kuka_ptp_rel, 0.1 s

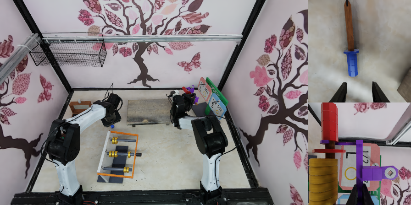R joints 17 116 64 48 61 -89, 511 -306 190, 72 -70 -3, 5 1 100, 8. L joints -21 114 85 -47 -11 -48, 414 188 67, 30 11 -95, 48 -88 5, 39. Camera -124 -51 889, 64 -2 -77, -2 -100 0

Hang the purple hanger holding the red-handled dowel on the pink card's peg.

R: PTP_REL {A1 -0.33, A2 0.32, A3 0.24, A4 0.13, A5 -0.25, A6 -0.09}
R: GRIP(0.0)
L: PTP_REL {A1 0.03, A2 0.09, A3 0.01, A4 0.07, A5 -0.02, A6 -0.03}
L: GRIP(39.9)
